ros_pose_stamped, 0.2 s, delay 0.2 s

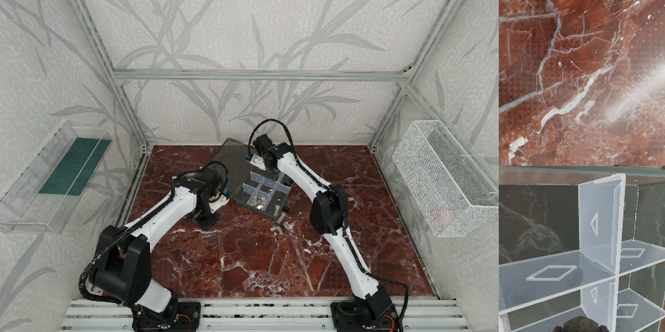R 522 -48 76, 47 -11 -88, 78 -41 47, 20. L 267 205 108, 12 1 -99, -68 -73 -9, 37. Camera -117 51 886, 63 0 -77, 0 -100 0
right_pose: {position: {x: 0.5218, y: -0.0476, z: 0.0759}, orientation: {x: 0.823, y: 0.512, z: 0.173, w: 0.177}}
right_gripper: {position: 0.0200}
left_pose: {position: {x: 0.2674, y: 0.2046, z: 0.1076}, orientation: {x: -0.928, y: 0.367, z: -0.054, w: 0.027}}
left_gripper: {position: 0.0366}

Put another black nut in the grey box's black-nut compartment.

right_pose: {position: {x: 0.5246, y: -0.0546, z: 0.0428}, orientation: {x: 0.826, y: 0.513, z: 0.153, w: 0.177}}
right_gripper: {position: 0.0325}
left_pose: {position: {x: 0.2675, y: 0.2044, z: 0.1076}, orientation: {x: -0.928, y: 0.367, z: -0.054, w: 0.026}}
left_gripper: {position: 0.0374}
